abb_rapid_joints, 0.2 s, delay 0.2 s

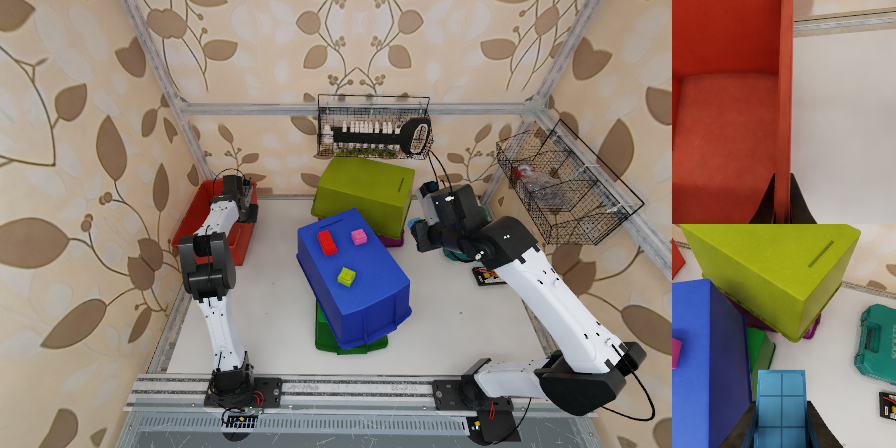R joints 34 76 94 -64 13 11, 301 -149 339, 69 21 -70, 30 -96 0, 31. L joints 9 122 102 -34 -1 11, 548 389 113, 57 10 -82, 0 -99 -12, 8. Camera -146 47 888, 65 2 -76, 1 -100 -1
T_ROB_R: MoveAbsJ [33.8,76.1,94.0,-63.5,12.8,11.5], vmax, fine, tool0;
T_ROB_R: g_MoveTo 31.0;
T_ROB_L: MoveAbsJ [8.6,122.4,102.0,-33.7,-0.8,11.1], vmax, fine, tool0;
T_ROB_L: g_MoveTo 7.5;

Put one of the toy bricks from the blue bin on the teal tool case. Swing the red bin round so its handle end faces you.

T_ROB_R: MoveAbsJ [10.3,88.2,98.9,-56.0,6.1,4.6], vmax, fine, tool0;
T_ROB_R: g_MoveTo 0.0;
T_ROB_L: MoveAbsJ [7.5,109.4,89.2,-36.3,11.6,26.5], vmax, fine, tool0;
T_ROB_L: g_MoveTo 0.0;
